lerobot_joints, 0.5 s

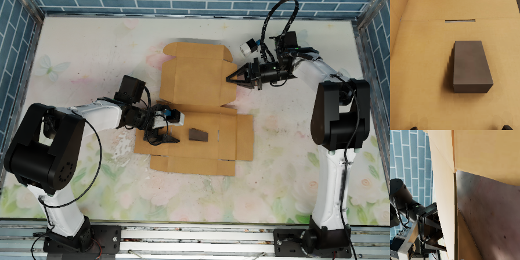R joints 6 140 104 -43 -74 4, 461 -94 71, -5 96 -27, 14 -26 -96, 2. L joints -18 114 57 -13 50 67, 313 68 16, -3 -79 -61, -100 5 -1, 62. Camera 0 9 839, 36 0 -93, 2 -100 0
{"right_j1.pos": 6.5, "right_j2.pos": 140.0, "right_j3.pos": 104.3, "right_j4.pos": -43.4, "right_j5.pos": -73.7, "right_j6.pos": 3.6, "right_grip.pos": 2, "left_j1.pos": -18.2, "left_j2.pos": 113.7, "left_j3.pos": 57.0, "left_j4.pos": -12.6, "left_j5.pos": 49.8, "left_j6.pos": 67.4, "left_grip.pos": 68}

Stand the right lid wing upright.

{"right_j1.pos": 6.1, "right_j2.pos": 139.8, "right_j3.pos": 104.3, "right_j4.pos": -41.0, "right_j5.pos": -74.5, "right_j6.pos": 3.2, "right_grip.pos": 0, "left_j1.pos": -18.6, "left_j2.pos": 114.4, "left_j3.pos": 57.0, "left_j4.pos": -14.2, "left_j5.pos": 46.7, "left_j6.pos": 67.6, "left_grip.pos": 67}
